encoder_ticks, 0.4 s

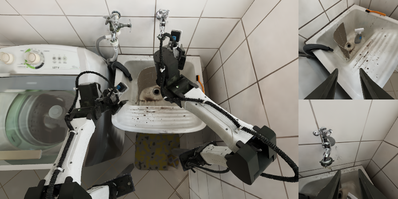R joints 18 88 67 4 53 9, 450 -225 581, 79 -58 -18, -58 -81 8, 39. L joints -12 96 65 -25 35 47, 377 47 412, 32 -65 -69, -93 -37 -8, 49. Camera 124 -1 1038, 30 -10 -95, -33 -95 0
2253,3053,2812,2093,2652,2152,39,1906,3145,2789,1762,2443,2583,49

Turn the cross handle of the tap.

2314,3231,3044,2157,2834,2104,40,1911,3148,2779,1755,2466,2589,50
